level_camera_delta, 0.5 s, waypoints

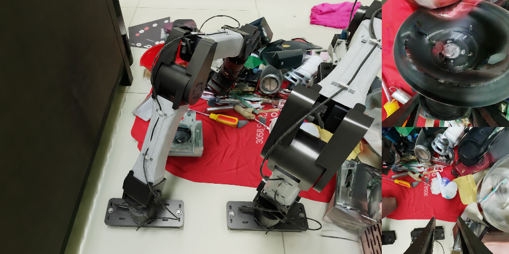R 320 472 451, 4 94 33, 99 0 -13, 40. L 97 646 676, -12 92 38, 59 -24 77, 81. Camera 705, -1 80 61, 100 2 0

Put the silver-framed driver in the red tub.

R500500500500500500500 L520440489503501498484
